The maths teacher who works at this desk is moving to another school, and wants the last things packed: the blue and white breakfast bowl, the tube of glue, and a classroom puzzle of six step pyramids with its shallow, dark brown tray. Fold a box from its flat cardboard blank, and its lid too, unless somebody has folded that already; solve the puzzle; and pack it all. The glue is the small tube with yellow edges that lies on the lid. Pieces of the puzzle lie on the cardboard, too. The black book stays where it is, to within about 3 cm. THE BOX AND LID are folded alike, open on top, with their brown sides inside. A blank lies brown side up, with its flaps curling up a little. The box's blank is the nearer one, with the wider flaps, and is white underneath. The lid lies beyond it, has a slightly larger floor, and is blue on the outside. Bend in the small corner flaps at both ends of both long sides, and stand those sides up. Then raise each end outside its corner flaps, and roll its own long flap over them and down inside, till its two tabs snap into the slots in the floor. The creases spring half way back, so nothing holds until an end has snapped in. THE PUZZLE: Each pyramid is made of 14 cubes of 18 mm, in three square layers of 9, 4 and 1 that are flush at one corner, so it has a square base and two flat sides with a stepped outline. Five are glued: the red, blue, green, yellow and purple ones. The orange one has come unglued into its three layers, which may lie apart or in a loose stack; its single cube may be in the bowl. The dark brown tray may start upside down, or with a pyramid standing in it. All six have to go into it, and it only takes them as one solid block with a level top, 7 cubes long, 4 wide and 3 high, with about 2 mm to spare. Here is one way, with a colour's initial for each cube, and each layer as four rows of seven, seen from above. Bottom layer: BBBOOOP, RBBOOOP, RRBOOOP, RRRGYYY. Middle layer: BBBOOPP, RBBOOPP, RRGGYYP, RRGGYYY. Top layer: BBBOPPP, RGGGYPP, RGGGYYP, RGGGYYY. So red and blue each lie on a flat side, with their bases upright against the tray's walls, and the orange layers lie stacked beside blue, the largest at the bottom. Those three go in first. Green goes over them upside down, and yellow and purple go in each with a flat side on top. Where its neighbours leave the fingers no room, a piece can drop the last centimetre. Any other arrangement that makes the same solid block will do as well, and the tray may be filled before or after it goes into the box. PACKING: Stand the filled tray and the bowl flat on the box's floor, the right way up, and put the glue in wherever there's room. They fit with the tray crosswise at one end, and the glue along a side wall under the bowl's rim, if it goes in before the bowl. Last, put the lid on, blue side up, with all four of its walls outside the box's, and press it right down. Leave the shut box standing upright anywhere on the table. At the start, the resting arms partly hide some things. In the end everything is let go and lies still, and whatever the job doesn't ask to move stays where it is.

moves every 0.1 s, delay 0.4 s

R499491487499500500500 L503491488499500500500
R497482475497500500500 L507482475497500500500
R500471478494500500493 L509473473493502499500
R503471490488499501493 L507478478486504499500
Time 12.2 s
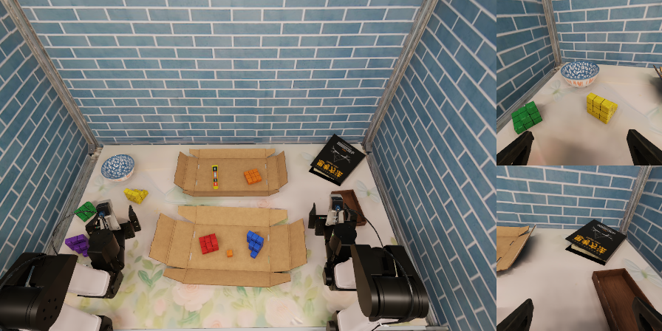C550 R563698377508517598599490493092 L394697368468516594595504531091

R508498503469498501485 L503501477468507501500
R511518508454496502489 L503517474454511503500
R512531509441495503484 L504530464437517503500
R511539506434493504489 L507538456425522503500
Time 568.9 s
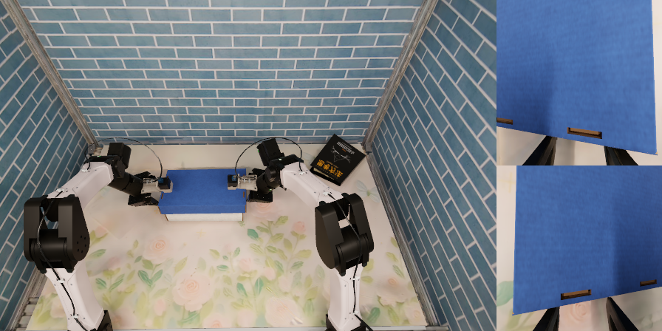C550 R497703386453585523497472596043 L424707384548585522502524403046

R484515500505494504500 L527504503506505492500
R484515501504494504500 L528505502504505492500
R485517501503494504500 L528508502503505492500
R485516499502494504500 L528505500502505492500
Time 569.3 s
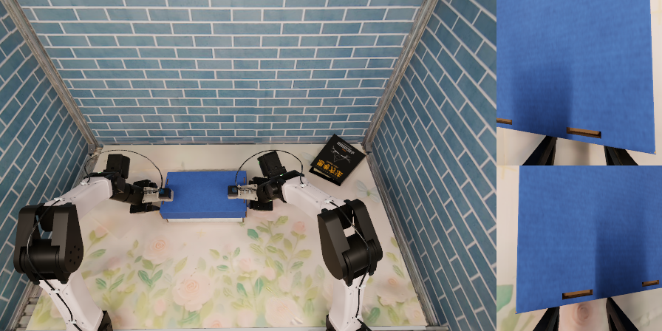C550 R498707385453582532497462593043 L425711383547582532502535406046

R484512498501494504500 L527502498501505492500
R483503498501494506500 L526495497502505492500
R482497499501495506500 L526491497503506492500
R482497499501495506500 L526491497503506492500
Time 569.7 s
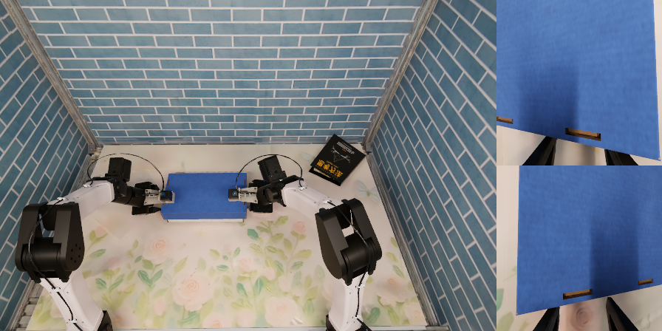C550 R498710386453582534496460591043 L425714385547581534502538407046

R482497499501495506500 L526491497503506492500
R482497499501495506500 L526491497503506492500
R482497499501495506500 L526491497503506492500
R482497499501495506500 L526491497503506492500
R482497499501495506500 L526491497503506492500
R482497499501495506500 L526491497503506492500
R482497499501495506500 L526492497503506492500
R483502497499495505500 L525493496502506493500
R485506494497495504500 L525495494501505493500
R487511491496496503500 L524497493500505493500
R489515489494496502500 L524499492500505494500
R489515489494496502500 L524499492500505494500
R489515489494496502500 L524499492500505494500
R489515489494496502500 L524499492499505494500
R489515489494496502500 L524498492499505494500
R489515489494496502500 L523498492499505494500
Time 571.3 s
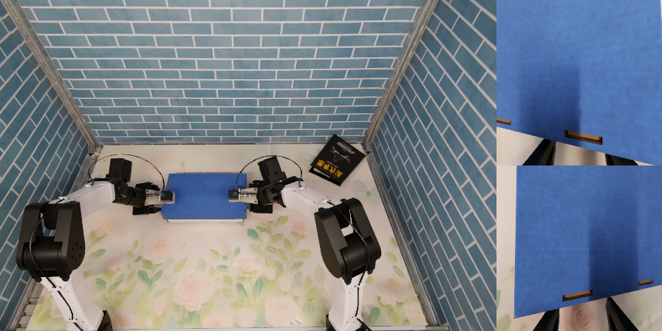C550 R498710386453581534496459591043 L425714385547581535502538408046

R489515489494496502500 L523498492499505494500
R489515489494496502500 L524498492499505494500
R489515489494496502500 L524498492499505494500
R497510492496497501500 L513499494499503495500
R505505496498499501500 L502500496499502497500
R513496496499499500500 L493496496500501499500
R521486496500500500500 L483493497500500500500
R526471491 L478475495
R532459486 L474458493
R531454482498498498500 L475443490
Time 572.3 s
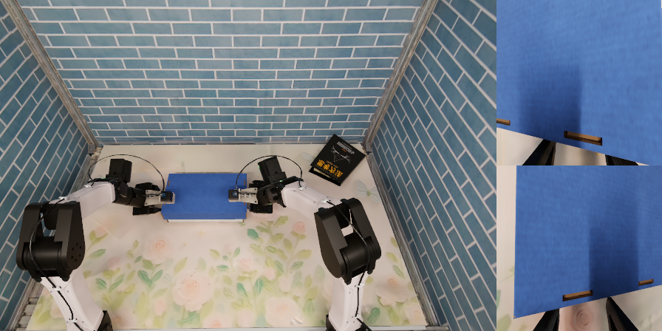C550 R498710386453581534496460591043 L425715385548581534502538408046

R530454480497498497500 L476434487503501501500
R530456480496498497500 L478434483
R531459477495498497500 L478438480
R523476479494497497500 L487459480
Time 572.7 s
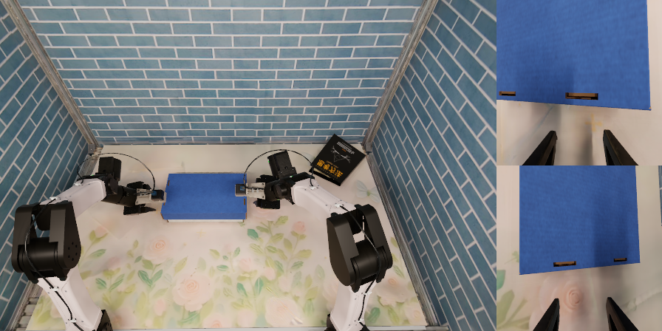C550 R505698386452579537499457590043 L416708384547581534504536407046

R515491482494497497500 L495477483498502500500
R508505484494497497500 L503490486498503500500
R506508488494498497500 L504492491
R505506491496498498500 L503491495
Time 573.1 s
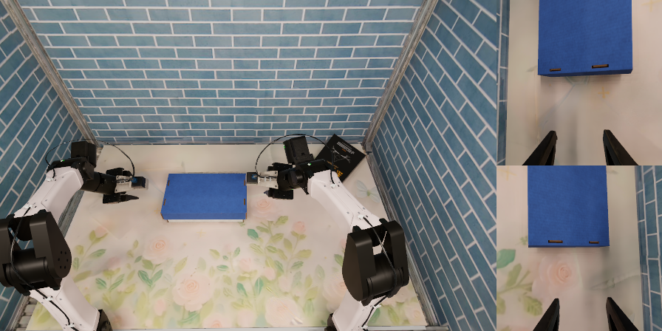C550 R513681384452578540500455589043 L408690382546581537504540408046

R505505492497499498500 L502491498
R504505493497499498500 L502490499503500500500
R505505494497499498500 L502490499503500500500
R505505494497499498500 L502490499503500500500
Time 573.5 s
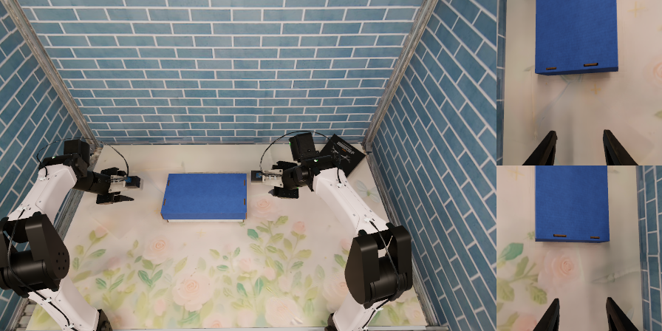C550 R514681382452580537498457590043 L408690379548582533502536407046

R505505494497499498500 L501491499503500501500
R505505494497499498500 L501490499503500501500
R505504494497499498500 L501491499503500501500
R504504495 L501491499503500501500
R502502496 L501491499503500501500
R501502498 L501491499503500501500
R501501498 L501491499503500501500
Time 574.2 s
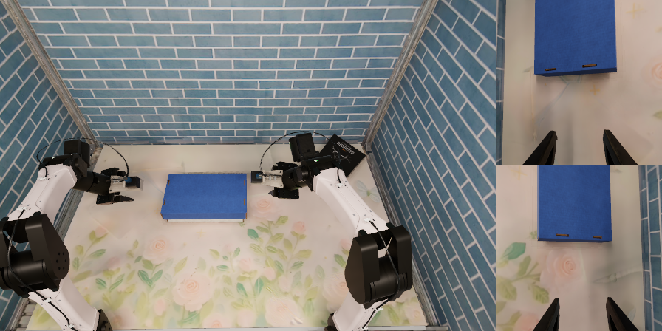C550 R514682381453581535497459591043 L408690379548582532502536407046

R502501499 L501491499503500501500
R502501499 L501493500
R502501499 L500497500
R502501499
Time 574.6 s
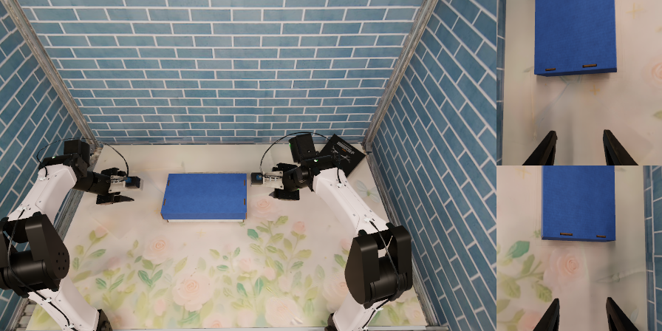C550 R514682381453581534497460591043 L408689379548581533502536407046

R502501499 L500502500
L500502500
L500502500
L500502500
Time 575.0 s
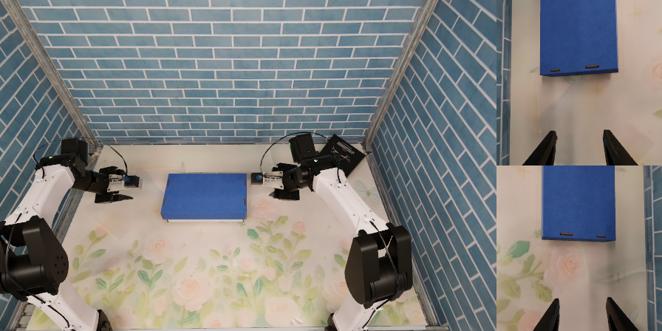C550 R514682381453581534497460591043 L408687379547581535502539408046

L500502500
L500502500
L499502500
L499502500
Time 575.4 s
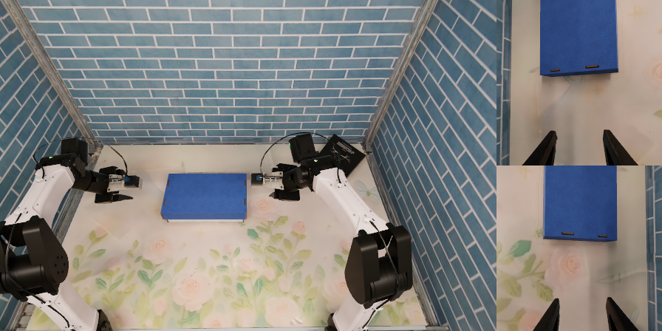C550 R515683380453582534496460592043 L408687379547581535502539408046

L500502500
L500502500
L500502500
L499502500
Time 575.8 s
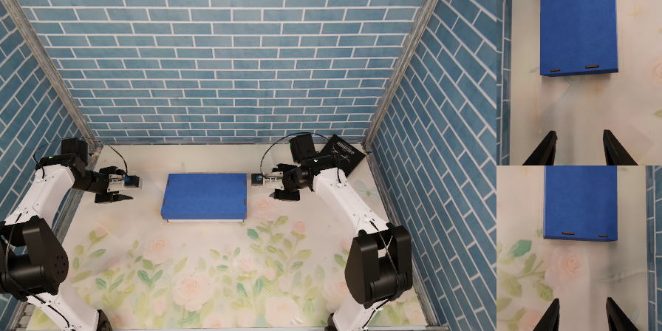C550 R515683380453582534496460592043 L408687379547581535502539408046

L499502500
L500502500
L500502500
L500502500
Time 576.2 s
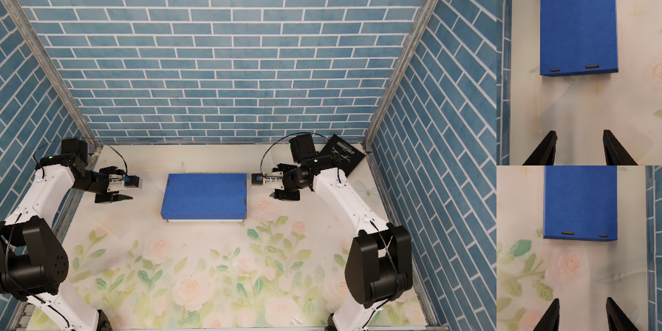C550 R515683380453582534496460592043 L408687379547581535502539408046

done
